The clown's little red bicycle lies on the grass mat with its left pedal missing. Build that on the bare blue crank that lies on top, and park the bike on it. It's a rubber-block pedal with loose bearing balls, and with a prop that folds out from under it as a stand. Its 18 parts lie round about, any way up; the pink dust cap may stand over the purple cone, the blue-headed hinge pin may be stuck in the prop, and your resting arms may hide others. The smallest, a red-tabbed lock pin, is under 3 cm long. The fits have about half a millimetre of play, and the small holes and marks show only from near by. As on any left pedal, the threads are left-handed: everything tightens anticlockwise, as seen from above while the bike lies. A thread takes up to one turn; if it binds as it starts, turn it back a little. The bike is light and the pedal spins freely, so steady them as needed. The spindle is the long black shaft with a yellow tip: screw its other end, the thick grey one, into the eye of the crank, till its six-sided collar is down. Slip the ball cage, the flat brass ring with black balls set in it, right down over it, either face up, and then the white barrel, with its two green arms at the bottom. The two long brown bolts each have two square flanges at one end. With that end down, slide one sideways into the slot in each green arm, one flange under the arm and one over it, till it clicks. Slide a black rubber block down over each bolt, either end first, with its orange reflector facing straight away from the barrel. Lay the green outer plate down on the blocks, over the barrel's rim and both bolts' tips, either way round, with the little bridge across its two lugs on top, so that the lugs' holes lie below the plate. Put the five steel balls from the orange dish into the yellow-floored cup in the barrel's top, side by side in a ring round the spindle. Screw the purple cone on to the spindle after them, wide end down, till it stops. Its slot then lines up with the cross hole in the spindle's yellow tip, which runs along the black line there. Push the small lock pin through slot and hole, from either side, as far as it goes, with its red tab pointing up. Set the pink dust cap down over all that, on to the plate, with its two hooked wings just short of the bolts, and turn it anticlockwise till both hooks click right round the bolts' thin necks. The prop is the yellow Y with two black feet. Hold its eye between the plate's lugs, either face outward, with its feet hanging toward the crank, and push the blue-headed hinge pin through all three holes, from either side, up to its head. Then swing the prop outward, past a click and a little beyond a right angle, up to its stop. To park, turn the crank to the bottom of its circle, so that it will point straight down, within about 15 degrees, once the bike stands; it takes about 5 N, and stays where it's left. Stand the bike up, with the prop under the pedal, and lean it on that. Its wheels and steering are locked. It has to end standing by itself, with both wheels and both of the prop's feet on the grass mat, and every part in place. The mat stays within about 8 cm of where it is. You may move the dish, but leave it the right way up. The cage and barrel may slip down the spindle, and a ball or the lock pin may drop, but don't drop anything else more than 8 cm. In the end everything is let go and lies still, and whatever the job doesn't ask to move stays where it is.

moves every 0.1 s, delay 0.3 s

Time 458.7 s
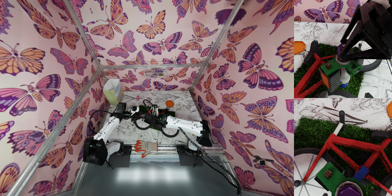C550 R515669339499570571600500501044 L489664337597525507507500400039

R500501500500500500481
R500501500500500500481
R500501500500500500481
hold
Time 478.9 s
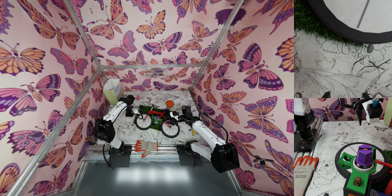C550 R537668327403523501501500600042 L456689349499600507505507400033

L466505492504498507500
L467505495504499507500
L465507496504499508500
L456511493502498509500
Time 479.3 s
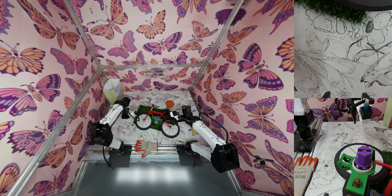C550 R537668328403523501501499600042 L445691346492599508508508401033

L464508494503499508500
L465507493502499508500
L464508490501498508500
L456510487500496509500
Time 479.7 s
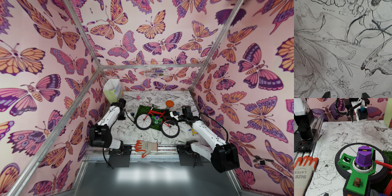C550 R537668327403523501501500600042 L434694344486599507511509401033

L464508488500497508500
L466508485499498508500
L465508482498498508500
L461510477497496509500
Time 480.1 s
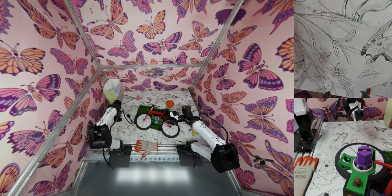C550 R537668327403523501501500600042 L425697342480598505514508401033

L467508480498497508500
L473507481498498507500
L477505483499499506500
L479504483498498506500
